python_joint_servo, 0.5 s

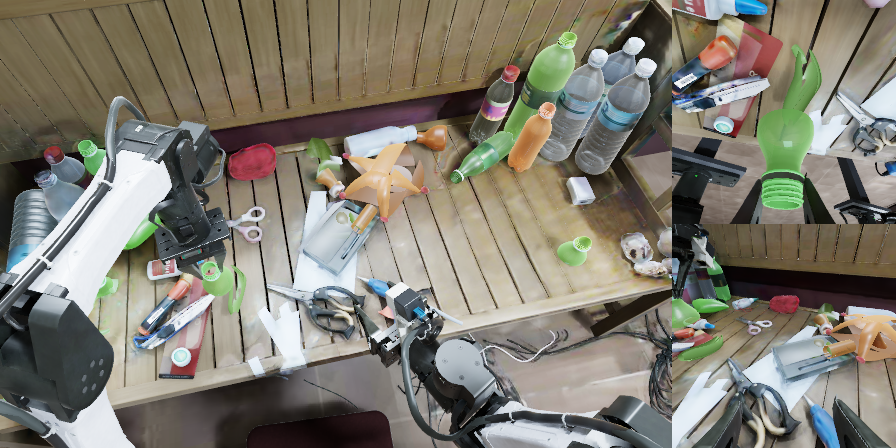R joints 44 99 23 66 4 1, 305 -25 115, 75 64 -16, 65 -76 0, 62. L joints -8 112 102 -91 9 -37, 318 243 144, -20 -12 -97, 50 -86 0, 26. Camera 52 13 797, 49 5 -87, 11 -99 0
right.servo_j([0.776, 1.723, 0.396, 1.155, 0.074, 0.012])
right.gripper.move(0.062)
left.servo_j([-0.137, 1.953, 1.782, -1.594, 0.153, -0.643])
left.gripper.move(0.026)

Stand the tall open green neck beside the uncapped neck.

right.servo_j([0.895, 1.983, 0.716, 1.101, 0.004, -0.003])
left.servo_j([-0.383, 2.128, 1.989, -1.533, 0.263, -1.262])
left.gripper.move(0.022)
